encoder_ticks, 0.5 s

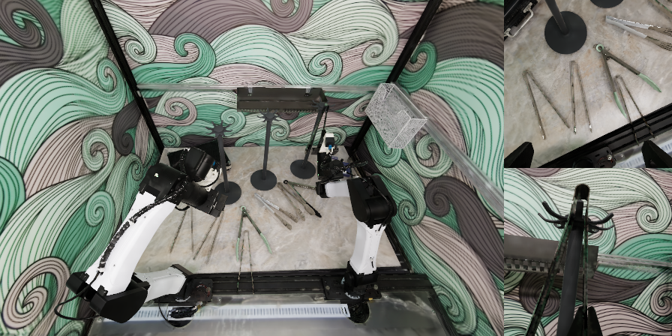R joints 9 117 60 87 11 -13, 527 -249 307, 87 -5 49, -12 -99 11, 3. L joints -29 69 91 -89 -2 -4, 199 199 297, 36 -16 -92, -41 -91 0, 94. Camera -147 74 865, 65 -2 -76, -2 -100 1
2153,3380,2726,3034,2173,1898,3,1722,2836,3084,1037,2028,2000,94

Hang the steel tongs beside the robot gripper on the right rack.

2151,3419,2720,3025,2166,1888,0,1722,2836,3084,1037,2028,2000,94
